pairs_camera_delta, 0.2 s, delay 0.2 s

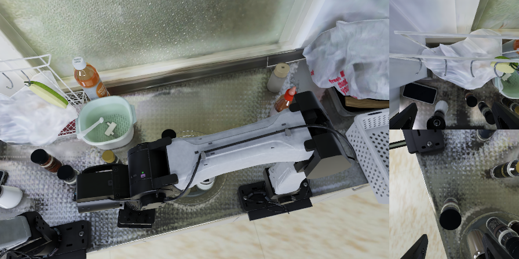R -132 162 571, -29 40 87, 0 -91 42, 69. L -488 -68 526, -11 -1 99, 98 -19 10, 95. Camera 742, 0 -44 -90

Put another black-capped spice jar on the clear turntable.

R: position x=-3 y=+11 z=+13 rotation rx=-0.9 ry=+0.1 rz=-1.2 grip=+1 | L: position x=+0 y=+0 z=+0 grip=+1
